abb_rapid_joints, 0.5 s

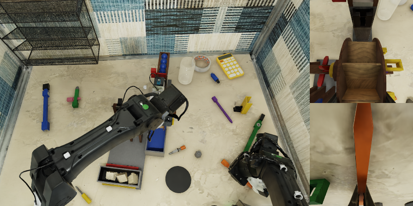R joints -22 67 28 -43 -14 117, 177 -334 17, 20 17 -97, -66 75 0, 7. L joints -54 122 117 -60 -22 -39, 353 -66 165, 52 -8 -85, -17 -99 -1, 58. Camera 19 -46 827, 49 -2 -87, -5 -100 -1
T_ROB_R: MoveAbsJ [-22.4,67.1,27.7,-43.1,-14.4,116.7], vmax, fine, tool0;
T_ROB_R: g_MoveTo 7.3;
T_ROB_L: MoveAbsJ [-54.1,122.3,116.6,-60.0,-22.4,-39.2], vmax, fine, tool0;
T_ROB_L: g_MoveTo 58.4;

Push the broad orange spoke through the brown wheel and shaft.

T_ROB_R: MoveAbsJ [-21.7,67.1,39.2,-57.0,-15.1,108.4], vmax, fine, tool0;
T_ROB_R: g_MoveTo 0.0;
T_ROB_L: g_MoveTo 17.0;
